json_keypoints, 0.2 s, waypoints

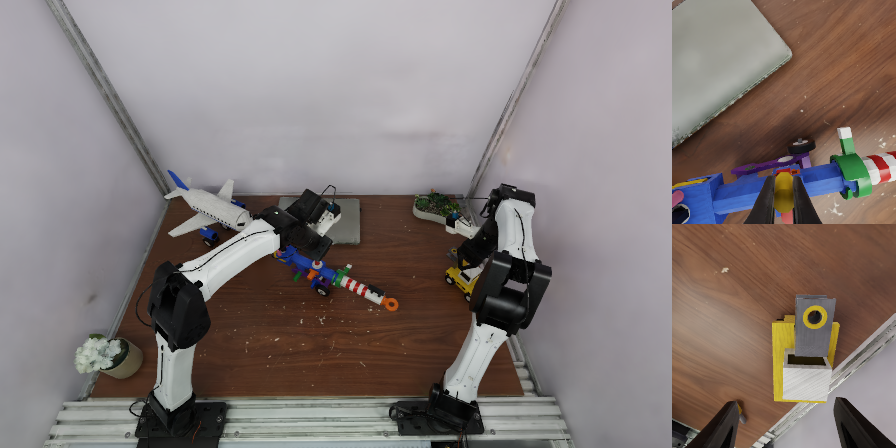R 364 -439 139, 2 9 -100, 60 -80 -6, 68. L 393 -22 165, 38 -32 -87, -65 -76 0, 14. Camera -120 -53 896, 63 -1 -78, -1 -100 1
{"right": {"points": [361.4, -449.3, 258.5, 337.5, -403.4, 141.5, 390.8, -473.7, 136.4]}, "left": {"points": [346.7, 16.7, 268.6, 381.7, -35.0, 164.7, 403.8, -9.2, 164.8]}}

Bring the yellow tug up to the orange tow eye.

{"right": {"points": [355.7, -464.1, 255.2, 330.5, -423.9, 136.3, 384.0, -495.4, 134.3]}, "left": {"points": [347.2, 16.2, 268.8, 382.2, -34.9, 164.7, 403.7, -9.6, 164.8]}}
